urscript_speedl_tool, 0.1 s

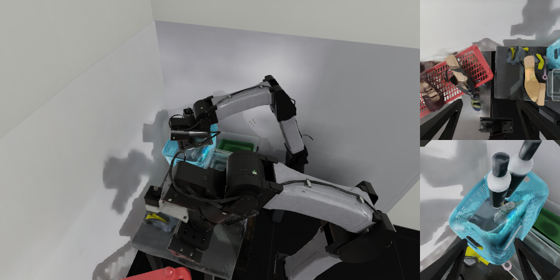R -70 673 694, -24 81 54, 93 3 37, 82. L -56 518 257, -45 88 13, 27 -1 96, 92. Camera 821, 0 69 73, 100 0 0

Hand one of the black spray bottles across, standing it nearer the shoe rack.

speedl(in_tool([0.019, -0.009, 0.038, -0.06, 0.01, 0.06]), a=5) # right
rq_move(29) # right
speedl(in_tool([0.000, 0.000, 0.000, 0.00, 0.00, 0.00]), a=5) # left
rq_move(0) # left
